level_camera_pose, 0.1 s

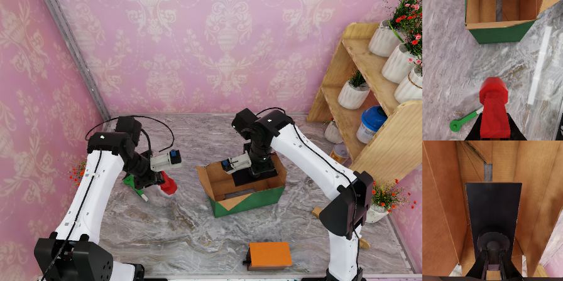R 142 699 442, 2 99 14, -25 -13 96, 16. L -157 669 386, 39 91 17, 24 7 -97, 22. Camera 891, 0 78 62, 100 0 0
R536675360502599514475487596016 L461667346539591517524507403022

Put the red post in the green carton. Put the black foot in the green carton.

R537681359504600504475497597000 L461667346539591517524507403011
